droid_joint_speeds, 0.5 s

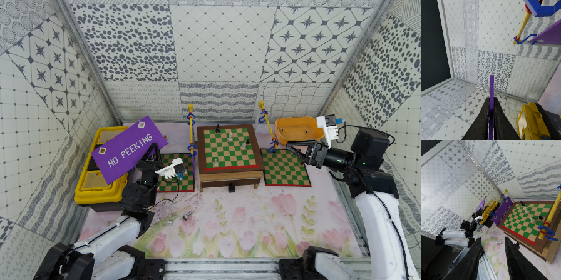R joints -12 59 65 -28 -72 19, 273 -195 395, 46 88 -12, 63 -42 -65, 37. L joints -21 62 16 66 -16 94, 331 236 309, 95 -5 31, 31 -8 -95, 5. Camera -99 49 879, 63 -1 -78, 0 -100 1

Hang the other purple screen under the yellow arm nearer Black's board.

[0.54, -0.10, 0.42, -0.48, 0.46, 0.48, 0.55, -0.63, -0.09, 0.01, 0.07, 0.44, 0.12, 1.00]
